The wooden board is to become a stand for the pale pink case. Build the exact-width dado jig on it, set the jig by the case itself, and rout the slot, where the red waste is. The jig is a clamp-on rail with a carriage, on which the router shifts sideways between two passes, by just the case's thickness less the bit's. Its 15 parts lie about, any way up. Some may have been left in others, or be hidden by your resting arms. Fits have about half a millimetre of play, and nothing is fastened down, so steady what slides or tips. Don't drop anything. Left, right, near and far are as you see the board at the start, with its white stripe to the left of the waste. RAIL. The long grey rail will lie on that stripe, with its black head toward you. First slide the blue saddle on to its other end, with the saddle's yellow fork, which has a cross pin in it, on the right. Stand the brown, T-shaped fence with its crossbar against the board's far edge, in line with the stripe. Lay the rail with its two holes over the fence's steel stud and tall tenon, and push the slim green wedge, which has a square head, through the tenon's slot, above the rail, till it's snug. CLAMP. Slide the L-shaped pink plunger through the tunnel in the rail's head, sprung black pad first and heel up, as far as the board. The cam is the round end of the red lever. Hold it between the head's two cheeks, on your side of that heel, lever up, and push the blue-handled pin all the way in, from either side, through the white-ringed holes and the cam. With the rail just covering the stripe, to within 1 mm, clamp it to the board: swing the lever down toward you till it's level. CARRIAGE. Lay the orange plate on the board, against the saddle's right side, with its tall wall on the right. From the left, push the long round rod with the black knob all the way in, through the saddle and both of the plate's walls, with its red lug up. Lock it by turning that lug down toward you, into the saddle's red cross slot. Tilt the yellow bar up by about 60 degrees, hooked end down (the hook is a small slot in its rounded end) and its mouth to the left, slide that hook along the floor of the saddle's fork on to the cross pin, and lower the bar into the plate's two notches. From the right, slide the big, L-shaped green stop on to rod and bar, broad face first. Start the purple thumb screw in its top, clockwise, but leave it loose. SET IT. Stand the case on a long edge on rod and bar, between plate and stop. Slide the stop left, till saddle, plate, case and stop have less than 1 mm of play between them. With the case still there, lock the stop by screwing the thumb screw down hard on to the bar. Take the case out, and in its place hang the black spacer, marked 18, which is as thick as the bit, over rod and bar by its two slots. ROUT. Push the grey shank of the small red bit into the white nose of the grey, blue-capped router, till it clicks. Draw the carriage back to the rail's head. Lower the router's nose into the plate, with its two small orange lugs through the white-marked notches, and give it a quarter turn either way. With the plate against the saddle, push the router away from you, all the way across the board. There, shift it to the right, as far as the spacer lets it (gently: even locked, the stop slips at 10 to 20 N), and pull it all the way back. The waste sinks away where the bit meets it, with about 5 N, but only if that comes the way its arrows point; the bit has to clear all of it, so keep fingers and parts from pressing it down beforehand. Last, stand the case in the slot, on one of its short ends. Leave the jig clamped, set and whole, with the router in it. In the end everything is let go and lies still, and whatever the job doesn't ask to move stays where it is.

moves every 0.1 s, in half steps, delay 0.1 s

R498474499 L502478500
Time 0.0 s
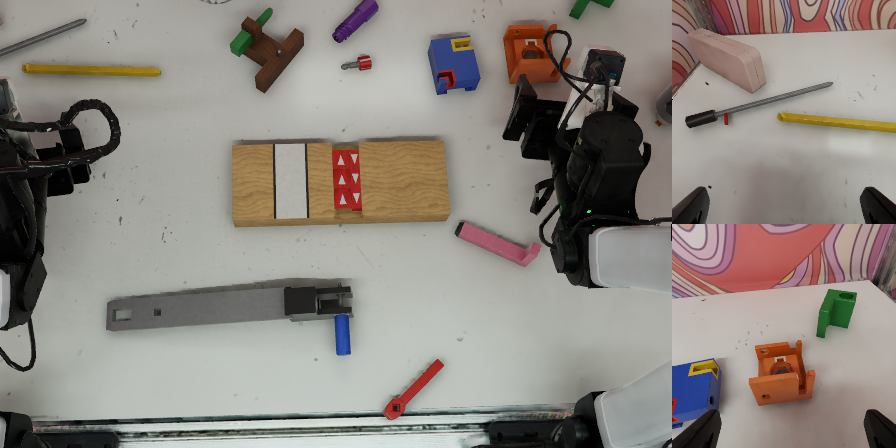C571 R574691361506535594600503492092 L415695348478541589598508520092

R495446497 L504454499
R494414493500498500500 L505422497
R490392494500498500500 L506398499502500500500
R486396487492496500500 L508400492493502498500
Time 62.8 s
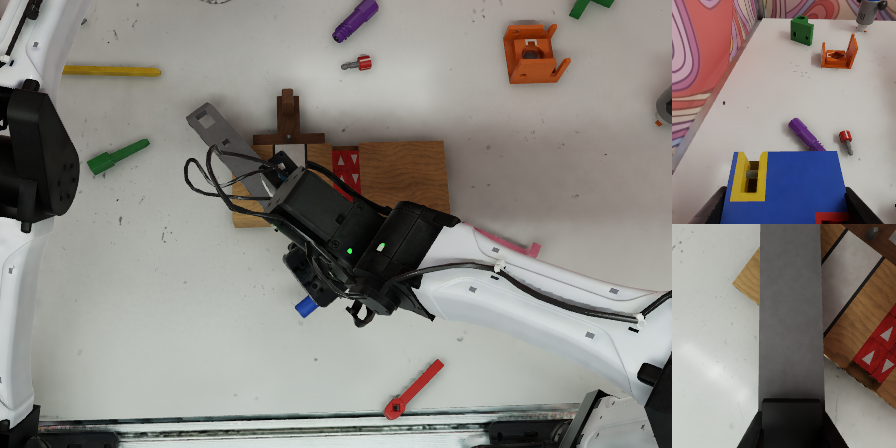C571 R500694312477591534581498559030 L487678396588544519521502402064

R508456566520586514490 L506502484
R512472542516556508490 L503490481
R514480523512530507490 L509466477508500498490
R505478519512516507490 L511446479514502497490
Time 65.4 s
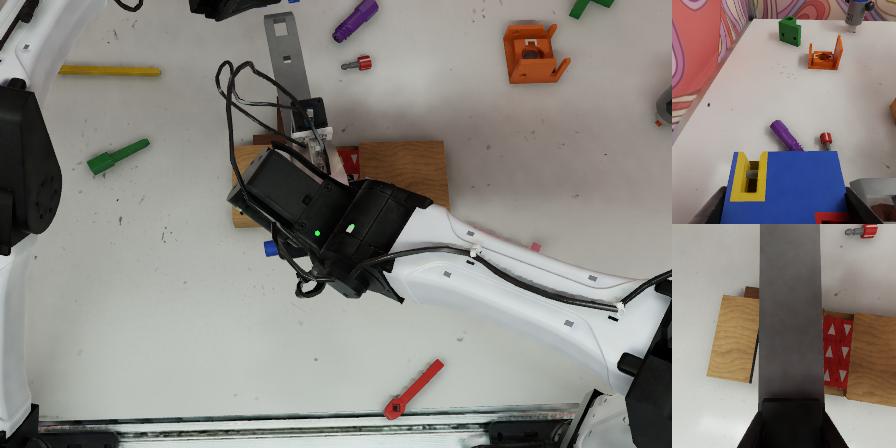C571 R500687322489585551598501519030 L489677388588544519520502402064

L501508496
L500508492
L499510488
L498510484
L499502488
L499488494
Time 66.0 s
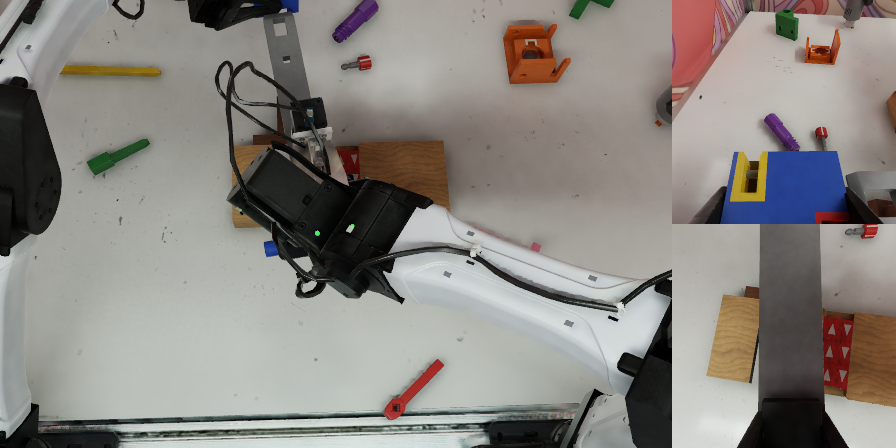C571 R500687322489586551598501520030 L489681387587545517520499402064

L500482498506498499490
L500484498
L500488498
L500490498
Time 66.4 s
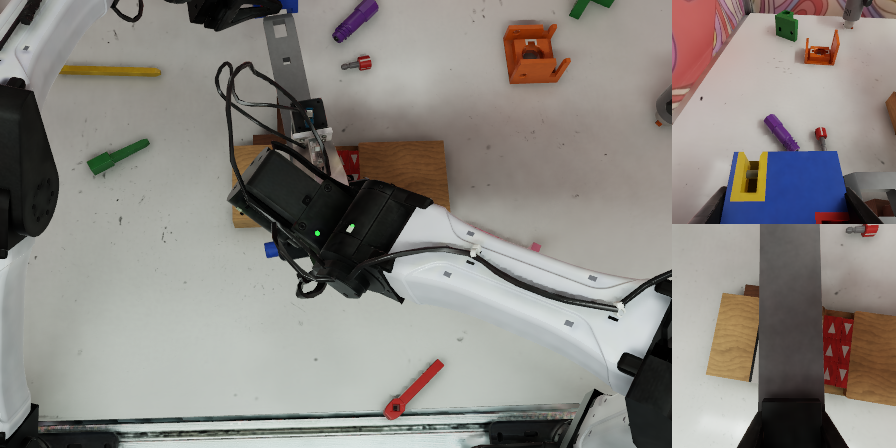C571 R500687322489586550598501520030 L489680386587545518520500402064

L500494498
L500494500
hold
hold
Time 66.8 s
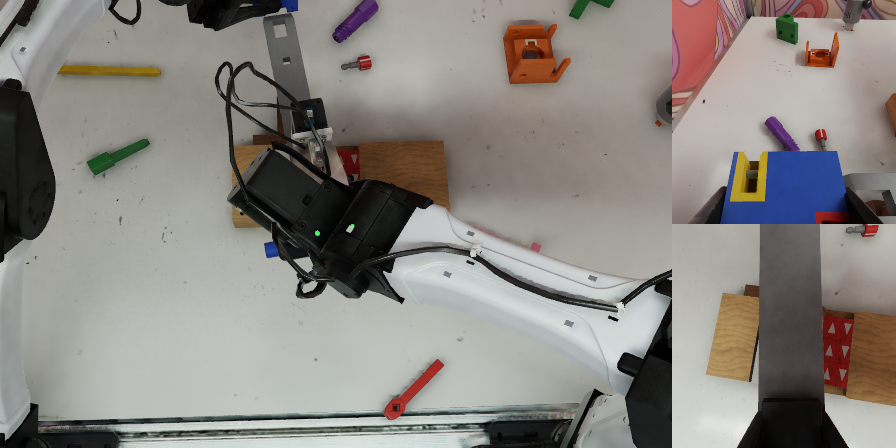C571 R500687322489586550598501520030 L489679386588544519521501402064

hold
hold
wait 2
L501506498
L501508496
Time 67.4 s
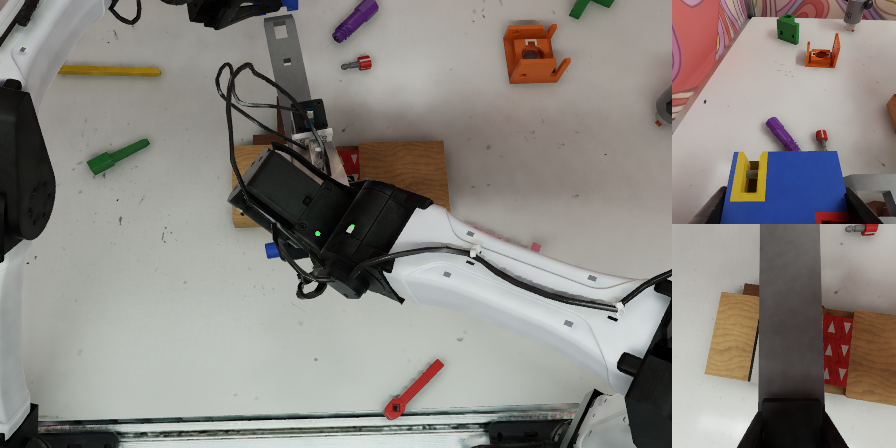C571 R500687322489586550598501520030 L489679386588544519521501402064

L501506496
hold
L500496502
L500496502
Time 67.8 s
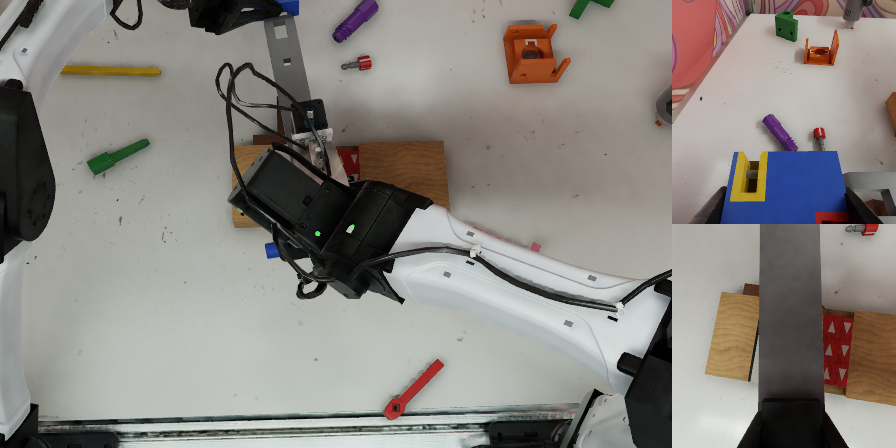C571 R500687322489586550598501520030 L489680385587545519521501402064

L500496502
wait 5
L500496502
L500494502
L500494502
L500494502
L500494502
L500494502
L500496502
hold
hold
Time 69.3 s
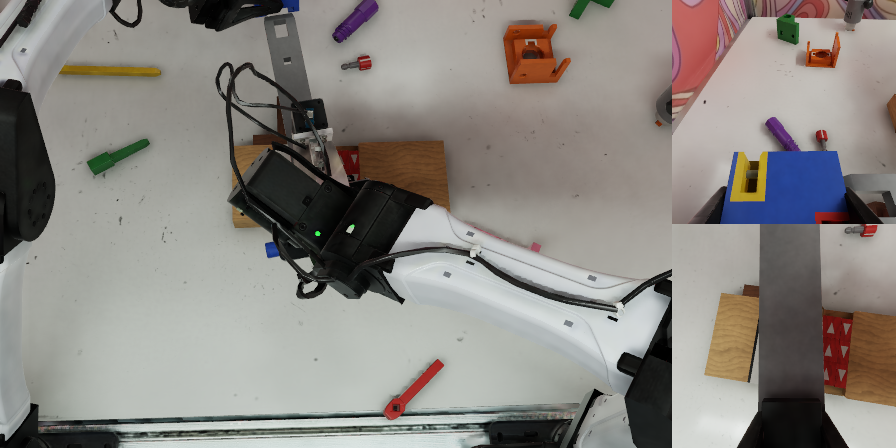C571 R500687322490586551598500520030 L489679386588544520521502402064

L500504498
L500506498
L500504498
L500504498
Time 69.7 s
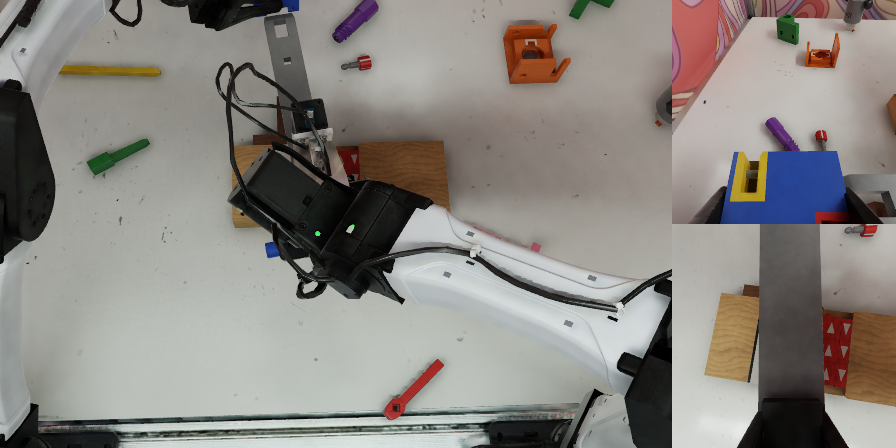C571 R500687322490586551598500520030 L489679386588544520521502402064

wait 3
L501504496
L501504494
L501504487
L502504483
L504502483
L504500484
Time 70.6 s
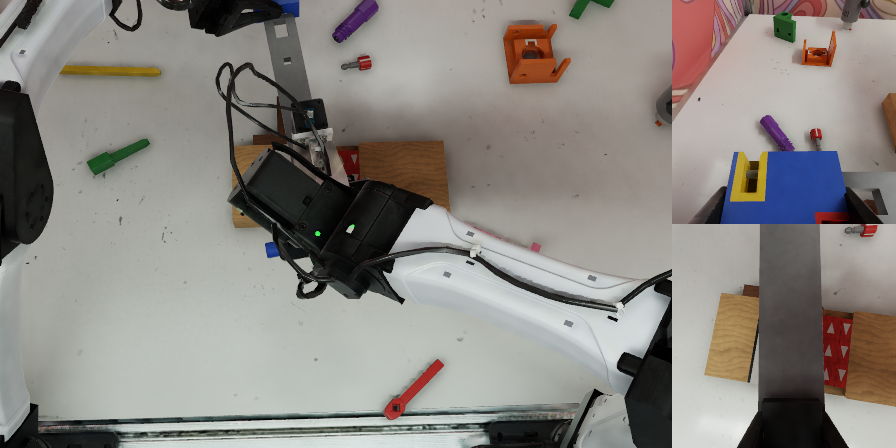C571 R500687322490586551598500520030 L489679384587545519521500402064

L504500484
L502502485
L502502491
hold
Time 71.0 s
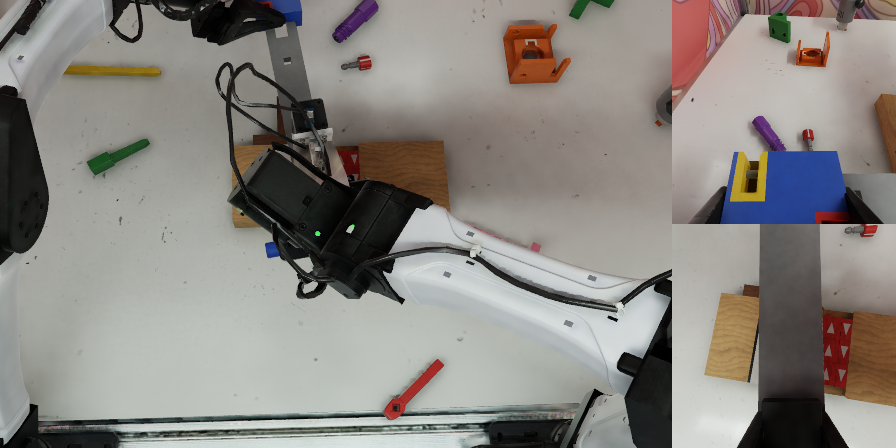C571 R500687322490586551598500520030 L490679381587545518521500402064

hold
hold
L503502489500500500490
L507504478498502499490
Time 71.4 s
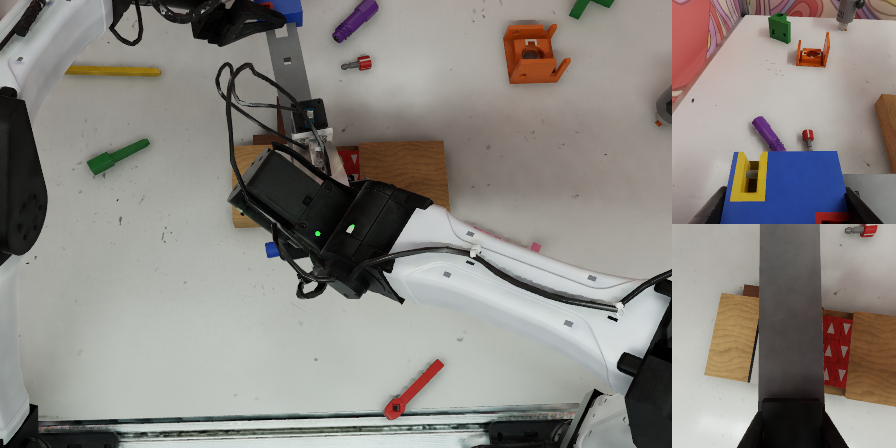C571 R500687322490586551598500520030 L490679381587545519521501402064

L510504465
L511504460
L511504454
L514502447
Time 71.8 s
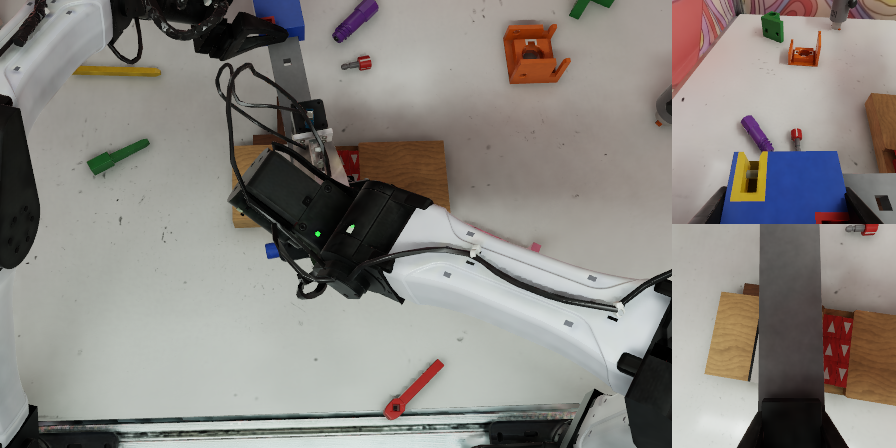C571 R500687322489586550598501520030 L491680376587545518520500402064

L517502442
L517502442
L517502442
L517504442
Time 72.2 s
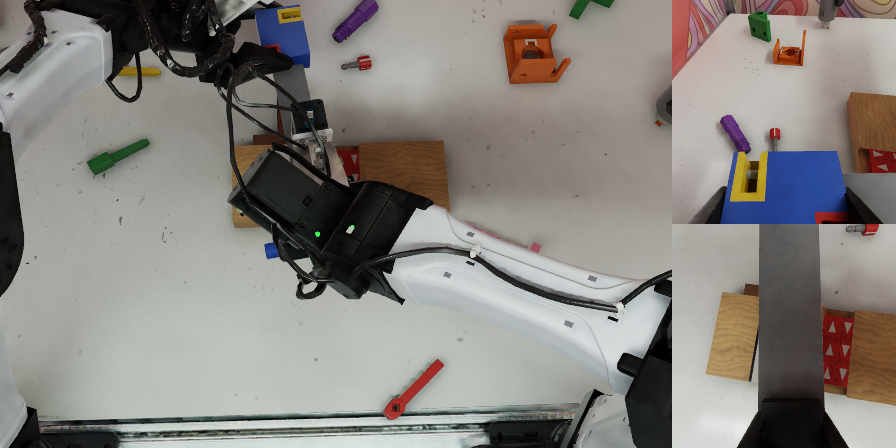C571 R500687322489586550598501519030 L493680367587545519521501402064

L516504440
L516504440
L515504445
L513504453
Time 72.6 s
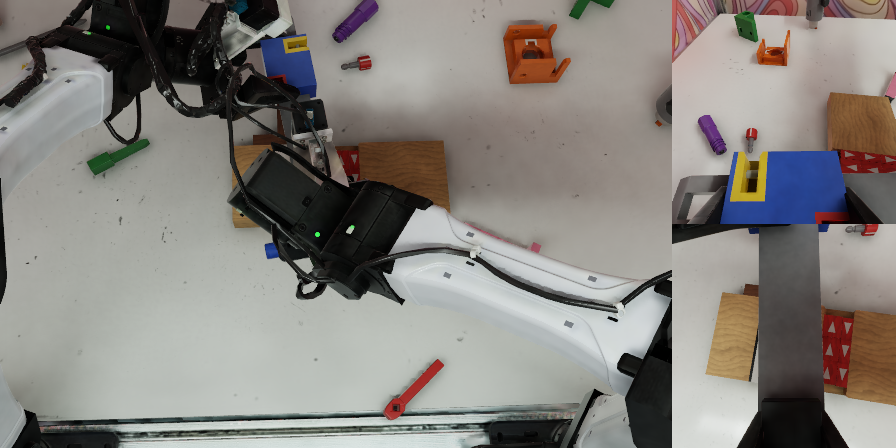C571 R500687322489586550598501520030 L494680358587545519521501402064

L513504460
L510504473
L509504477
L507504480
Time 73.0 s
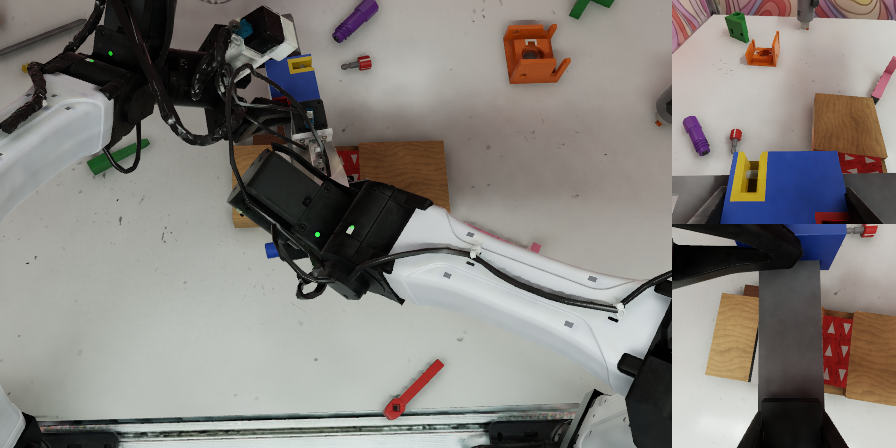C571 R500687322489585551598500520030 L496680352587545519521501402064

L509504477496504499490
L508504475
L508504475
L509506471
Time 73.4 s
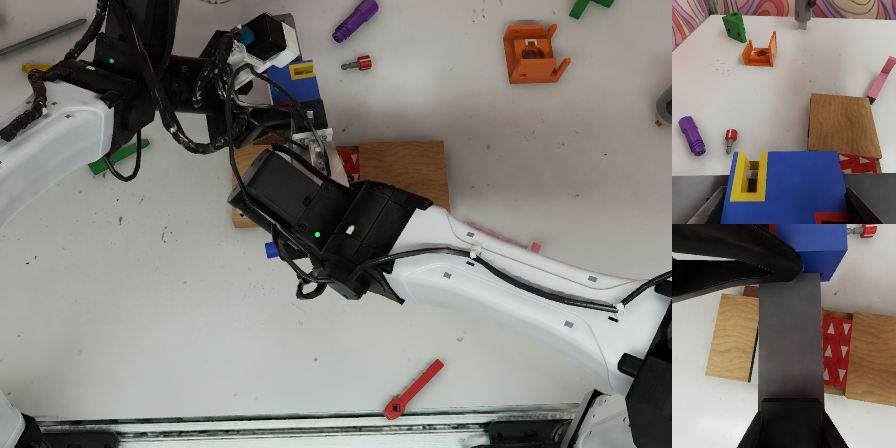C571 R500687322489585551598500520030 L496680350587545519521501402064

L508504475495504497490
L507504480495504497490
L507504486495504497490
L507504488495504497490
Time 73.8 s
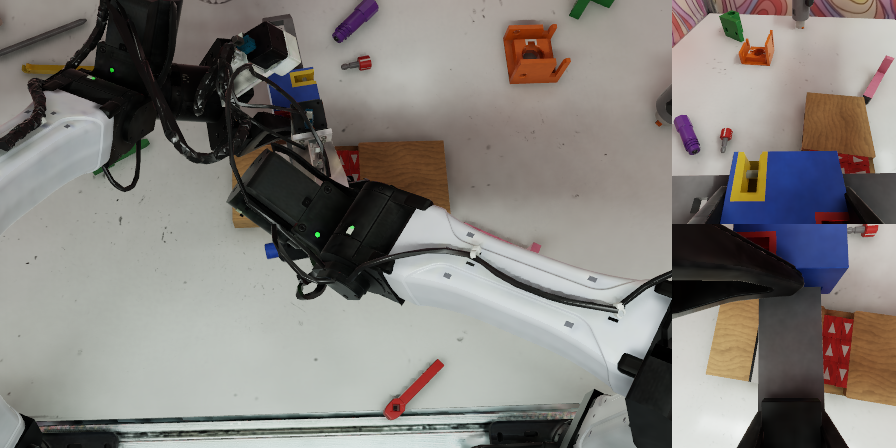C571 R500687322489586551598501520030 L496680348587546519521501402064

L507504488495504497490
L507504488497504497490
L505504488497504497490
L506502490
L504500493
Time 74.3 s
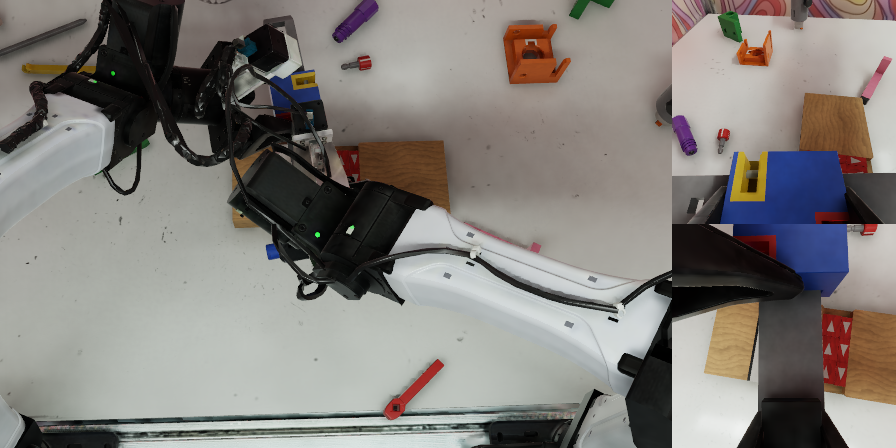C571 R501687321490586550598500520030 L497680348587545519521501402064

L502500493
L502500493
L502500493
L503500495
L503500495
L503500495
L503500495
L503500495
L503500495
L501500496
L501500498
L501502498
L501500498
hold
L501502498498502500517
L501502498498502500517
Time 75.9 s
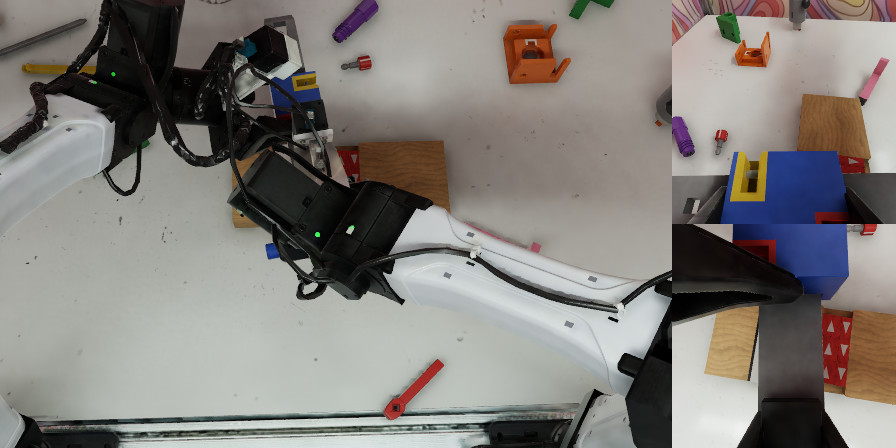C571 R501687322490586550598500519030 L497680347588545518520500402064

L483494496498500500516
L454492513501492506500
L434484516504488509500
R503502497 L422478517507486511500
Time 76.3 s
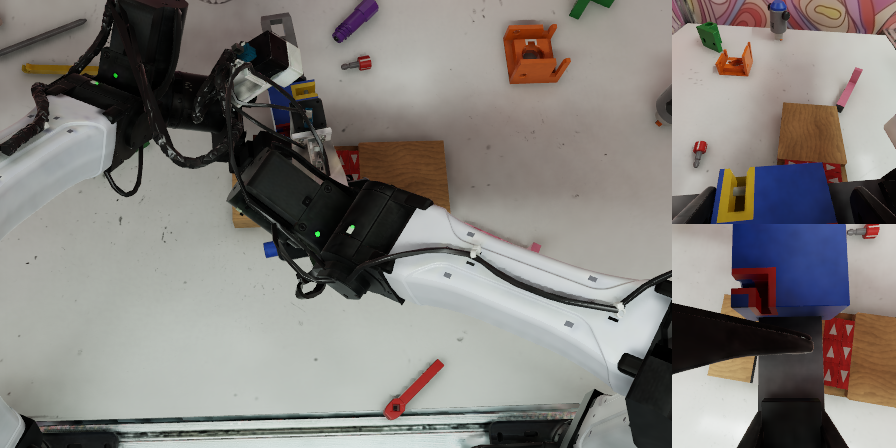C571 R500687322489585551598501520030 L499679343591541510513495401080

R503502497 L417482522505480519500
R503502497 L418492526501476529500
R503502497 L401542535495466547500
R503502497 L384582547491456562500
